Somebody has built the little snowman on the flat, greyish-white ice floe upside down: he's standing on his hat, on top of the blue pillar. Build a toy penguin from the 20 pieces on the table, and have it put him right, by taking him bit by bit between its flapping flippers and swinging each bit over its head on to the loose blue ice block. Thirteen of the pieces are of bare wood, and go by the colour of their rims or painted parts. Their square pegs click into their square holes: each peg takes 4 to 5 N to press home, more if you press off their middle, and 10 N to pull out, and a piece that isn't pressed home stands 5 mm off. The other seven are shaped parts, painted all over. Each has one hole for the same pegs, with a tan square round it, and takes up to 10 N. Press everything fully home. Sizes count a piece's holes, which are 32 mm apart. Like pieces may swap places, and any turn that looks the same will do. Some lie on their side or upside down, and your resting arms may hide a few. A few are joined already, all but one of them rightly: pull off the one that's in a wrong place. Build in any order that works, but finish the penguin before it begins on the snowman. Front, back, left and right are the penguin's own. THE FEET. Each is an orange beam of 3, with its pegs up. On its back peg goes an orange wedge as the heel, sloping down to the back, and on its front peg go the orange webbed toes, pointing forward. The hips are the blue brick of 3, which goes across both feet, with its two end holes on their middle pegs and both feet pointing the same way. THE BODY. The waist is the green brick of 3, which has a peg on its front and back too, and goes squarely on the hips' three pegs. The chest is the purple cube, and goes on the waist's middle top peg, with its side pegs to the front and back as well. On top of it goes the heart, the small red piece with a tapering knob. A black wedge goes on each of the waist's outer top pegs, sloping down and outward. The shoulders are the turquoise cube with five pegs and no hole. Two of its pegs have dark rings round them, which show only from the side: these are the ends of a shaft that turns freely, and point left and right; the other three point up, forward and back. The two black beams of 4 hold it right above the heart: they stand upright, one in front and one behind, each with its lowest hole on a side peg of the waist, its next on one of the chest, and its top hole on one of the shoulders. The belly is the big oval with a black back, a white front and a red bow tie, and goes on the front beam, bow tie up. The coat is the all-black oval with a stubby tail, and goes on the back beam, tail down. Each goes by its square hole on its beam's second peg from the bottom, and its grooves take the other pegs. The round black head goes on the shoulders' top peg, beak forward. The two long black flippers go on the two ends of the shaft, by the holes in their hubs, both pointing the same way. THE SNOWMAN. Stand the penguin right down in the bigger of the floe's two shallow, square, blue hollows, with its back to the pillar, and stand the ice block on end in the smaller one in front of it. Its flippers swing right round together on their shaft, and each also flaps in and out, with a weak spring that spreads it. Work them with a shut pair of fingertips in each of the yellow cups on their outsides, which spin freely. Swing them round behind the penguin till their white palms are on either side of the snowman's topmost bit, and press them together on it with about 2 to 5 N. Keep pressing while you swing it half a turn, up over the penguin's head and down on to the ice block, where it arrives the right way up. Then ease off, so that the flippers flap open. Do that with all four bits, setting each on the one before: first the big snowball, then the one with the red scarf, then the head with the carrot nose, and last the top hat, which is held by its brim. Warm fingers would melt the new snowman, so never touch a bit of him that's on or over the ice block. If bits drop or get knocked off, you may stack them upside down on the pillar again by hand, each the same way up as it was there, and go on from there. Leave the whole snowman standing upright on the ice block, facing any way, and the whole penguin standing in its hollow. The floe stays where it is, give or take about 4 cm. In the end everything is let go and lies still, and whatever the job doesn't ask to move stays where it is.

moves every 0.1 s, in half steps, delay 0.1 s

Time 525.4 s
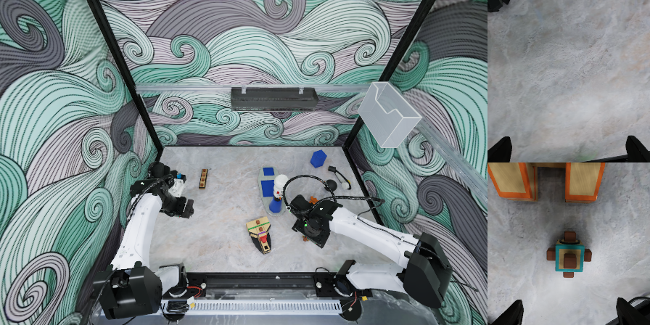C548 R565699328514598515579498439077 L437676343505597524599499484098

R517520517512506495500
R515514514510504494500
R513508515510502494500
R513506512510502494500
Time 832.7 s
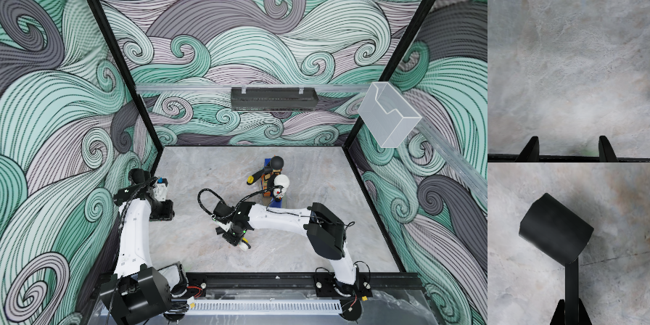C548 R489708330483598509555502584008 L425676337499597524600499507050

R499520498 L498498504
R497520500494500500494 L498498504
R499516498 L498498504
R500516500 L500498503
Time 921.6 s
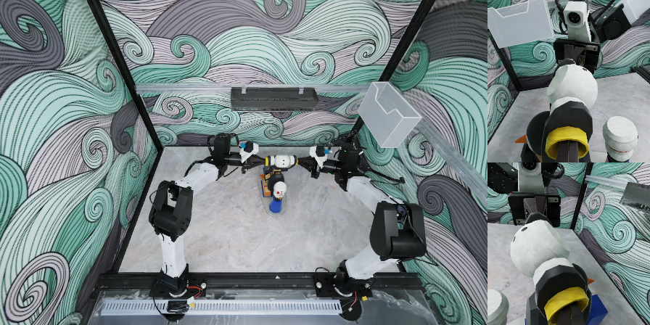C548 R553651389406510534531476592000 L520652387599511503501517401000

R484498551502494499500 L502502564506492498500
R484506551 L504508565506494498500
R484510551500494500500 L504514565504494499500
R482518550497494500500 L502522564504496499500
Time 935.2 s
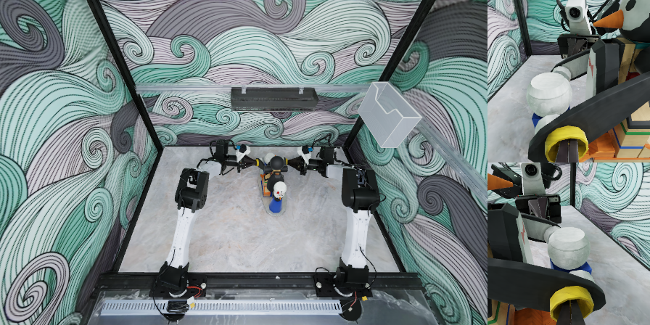C548 R554688418404514526526501596000 L514689416599514505505500400000

R506486510506504498500 L503486500
R506486510506504498500 L503486500
R506486510506504498500 L503486500
R506486510506504498500 L503486500
R506486510504504499500 L503488500
R505488509504504499500 L501488502
R505490509 L501488502
R505490509504504499500 L501488502
R505490509 L501488502
R505490509 L501488502
R505490509 L501490502
R507490508 L501490502
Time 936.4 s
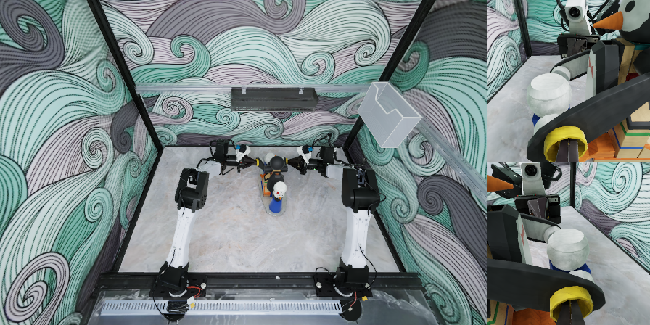C548 R554688419404514526526500596000 L514689416599514505505501400000

R507492508 L500492503
R507492508 L500492503
R505492506 L500492503
R505492506 L501492502
R505492506 L501492502
R505492506 L501492502
R505492506 L500492503
R505492506 L500492503
R502494506 L500494503
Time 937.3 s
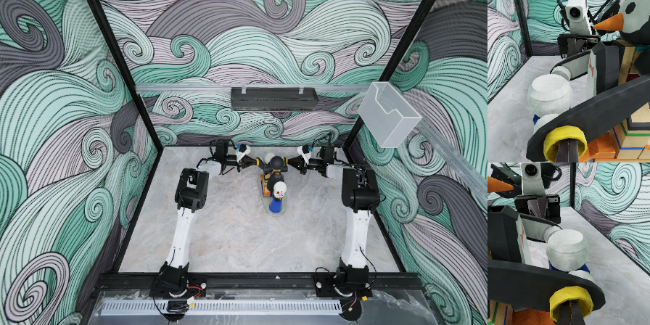C548 R554687419404514526527499596000 L514689416599514506506501400000

R502494506 L500496500
R501494504 L500496500
R505494503 L495494507503498500500
R505492503 L491492511504498499500
R504482507504502499500 L493480514509498498500
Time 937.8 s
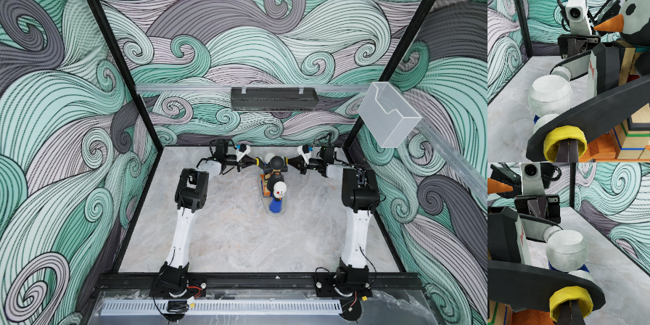C548 R554687419404513526527499596000 L514688417599514506506501400000

R500470513510502499500 L496474514511498498500
R500454516514502498500 L497464515513500497500
R502444514517502498500 L497456515515500495500
R502436511517502498500 L496446511516500497500
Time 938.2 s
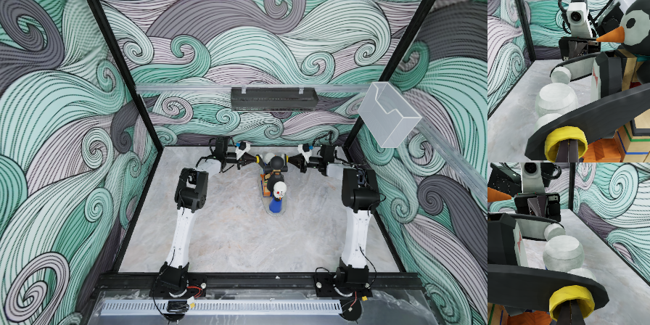C548 R554684420405512527527496596000 L514684418599513507506505400000

R502432509517502498500 L495442507516500497500
R501434504516500500500 L494442502516500497500
R502438499514500498500 L496444498515502495500
R502444493513500500500 L498450494513502497500
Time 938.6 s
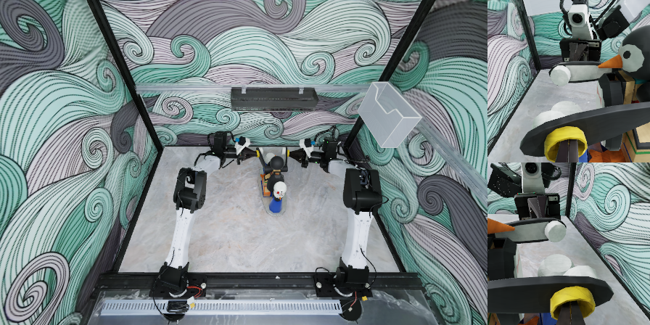C548 R554675422405510528527487596000 L514676420599511508507512401000

R501448489510500499500 L498454491513502497500
R501450483508500501500 L500458487510502496500
R500452479508498501500 L498460483509502498500
R501458473 L500464479507504499500
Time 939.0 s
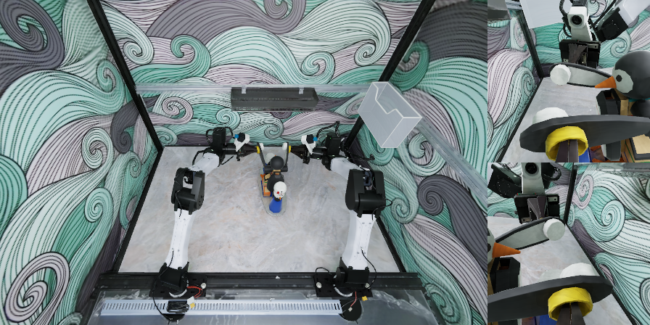C548 R554668421405509529527482595000 L514669419599509508506517402000

R502464469503498500500 L499470474506504498500
R501470465502500499500 L499478472
R503472463500500500500 L501482470
R504476462 L502482469502502499500
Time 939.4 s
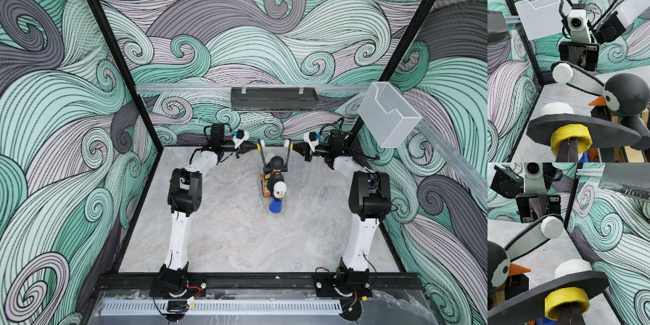C548 R554659417404507528526477594000 L513660415599507507505521402000

R506478461500500500500 L504482468
R506482461499502498500 L505486464500504500500
R506484458 L507486462
R506488461499506498500 L508490461
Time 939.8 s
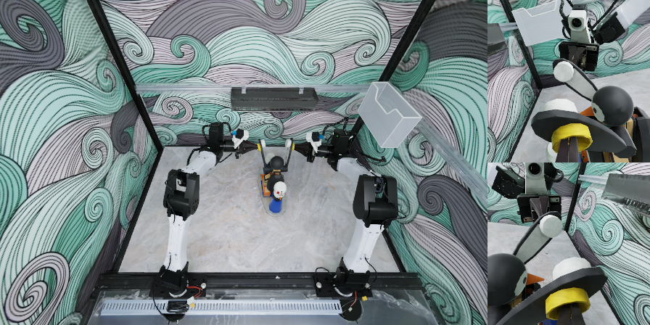C548 R554654412404507529526476593000 L513655410600507506504522402000

R506492461497508497500 L507496459
R507494465499512496500 L507500462497498503500
R507498468498514494500 L507504465497496503500
R508502469498514494500 L507508468497494503500
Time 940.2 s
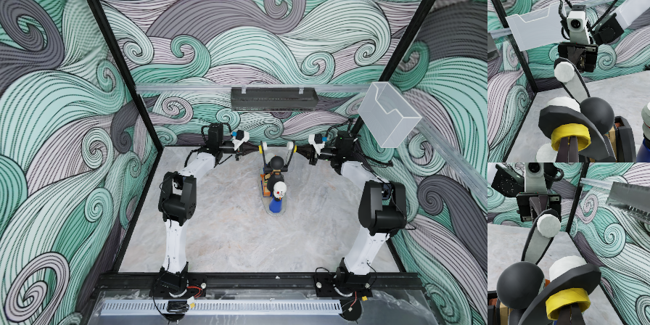C548 R554651405405507530528475593000 L513651403600507505503521402000

R508502467498514494500 L505512469495492504500
R508506464496512495500 L508516469495492504500
R508508461497512497500 L508516469495492504500
R509512458496510498500 L509520468495494504500
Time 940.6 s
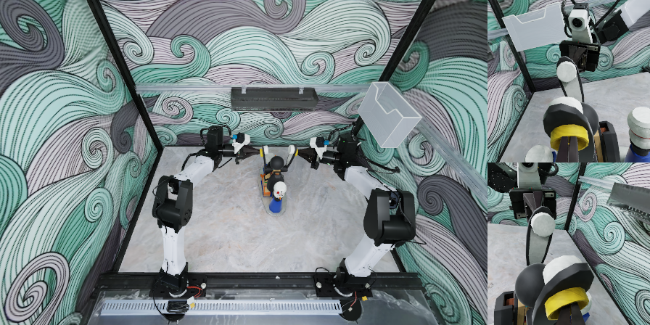C548 R555650399406509534531475592000 L513650397600508506504520402000

R510516457496508498500 L508524467494496505500
R509518458493506498500 L507528465493498504500
R509522458492506499500 L507532462493500504500
R509526458492504499500 L507538462491502505500
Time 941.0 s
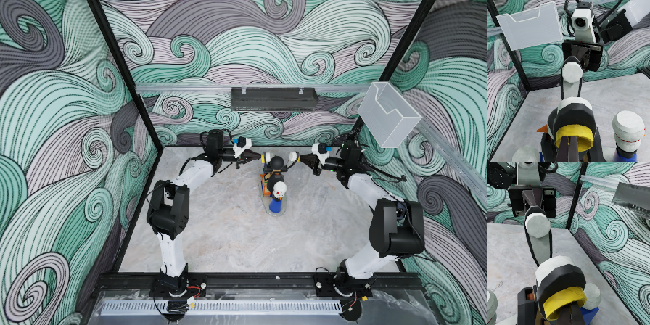C548 R555650391407510536533476591000 L514649389599510506504518402000

R507532457490504501500 L508542461490502504500
R507534459489502499500 L507546462488502505500
R506538458487502500500 L507550462488504505500
R506540461487502500500 L508552467488504505500
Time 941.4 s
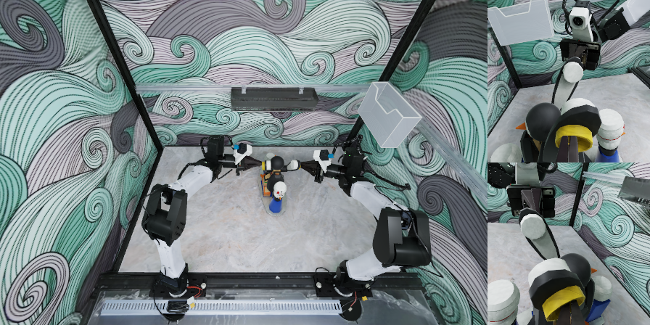C548 R556653384408511537534480592000 L515652382599511503502514401000

R506546458486500502500 L507556465485506505500
R501548462486498502500 L510562465484506506500
R497550463483498502500 L512564465484506506500
R494554466483496502500 L514566467484506506500
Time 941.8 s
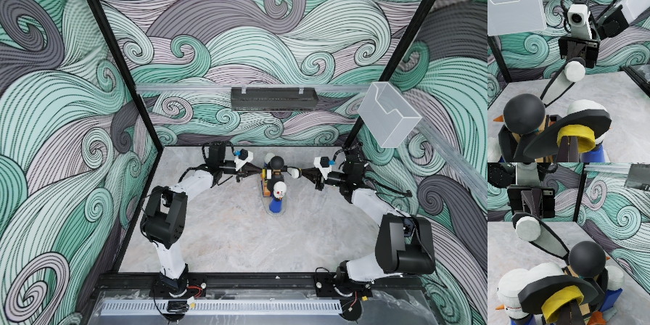C548 R557659378408513537535486593000 L515658377599514500499507400000

R494554468483496502500 L512564471484504506500
R495544476486496502500 L510552481488504505500
R496540480486496502500 L508548485491502505500
R496538483486496502500 L508546488491502505500
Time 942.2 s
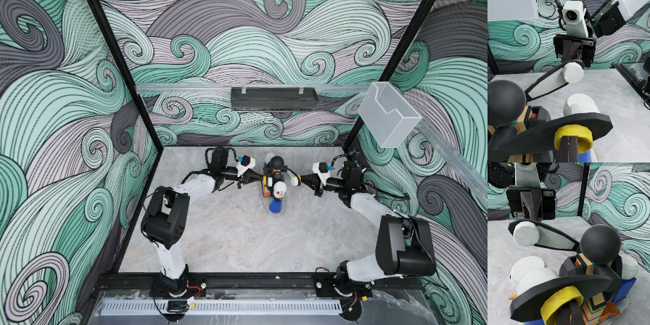C548 R556664375408514536535492593000 L517663373599516497497501400000

R494540481486496502500 L508552488490502506500
R494538484487496500500 L508548491491500505500
R494538484486496502500 L508550493491500505500
R493538485486496502500 L506552495490500506500
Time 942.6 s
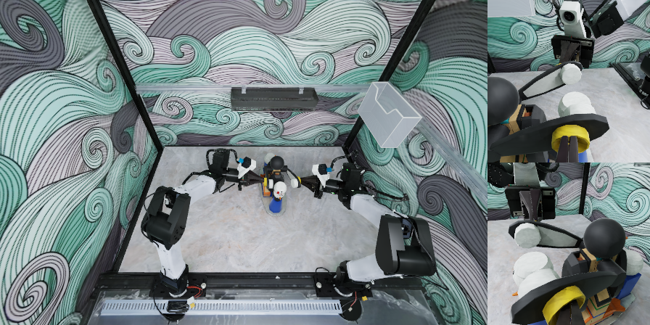C548 R556666374408515536535494593000 L517665372599516496496500400000

R491542484486494502500 L507552496490500506500
R491542487486494502500 L507552496490500506500
R491542487486494502500 L507554496490500506500
R491538487486494502500 L506554498490500506500
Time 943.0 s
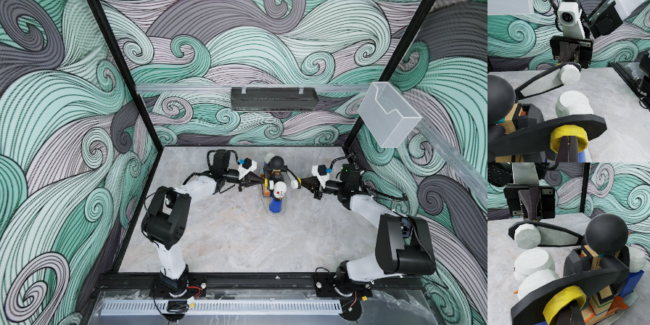C548 R556668374408516535535496594000 L518666371599517495495499400000

R490532485489494502500 L504552499490500506500
R491528487490496501500 L504552499490500506500
R491528487491496502500 L504552499490500506500
R492526488491496502500 L504552499490500506500
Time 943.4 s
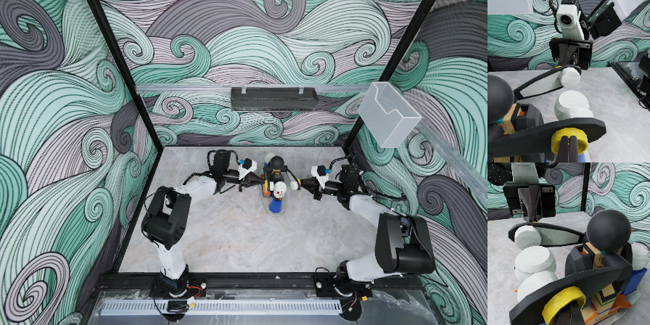C548 R556669374408516535535498594000 L518666371598517495495499400000

R492524488491496502500 L504552499490500506500
R492520491493496501500 L503546500491498505500
R492520491493496501500 L501532502495498504500
R492520491493496501500 L500512503
